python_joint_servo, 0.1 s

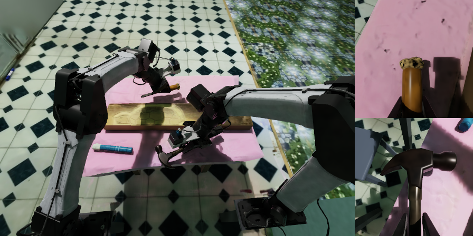R joints 34 103 62 -44 -35 -80, 213 -41 47, -26 51 -82, 90 43 -2, 22. L joints -23 144 126 -47 26 42, 504 3 47, 17 -55 -81, -95 -31 1, 24. Camera -8 21 583, 55 -8 -83, -8 -100 4
right.servo_j([0.590, 1.792, 1.079, -0.776, -0.604, -1.394])
right.gripper.move(0.022)
left.servo_j([-0.404, 2.512, 2.194, -0.817, 0.456, 0.738])
left.gripper.move(0.024)

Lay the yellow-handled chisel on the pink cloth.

right.servo_j([0.566, 1.694, 1.183, -0.952, -0.661, -1.426])
right.gripper.move(0.000)
left.servo_j([-0.389, 2.452, 2.263, -0.932, 0.470, 0.745])
left.gripper.move(0.000)
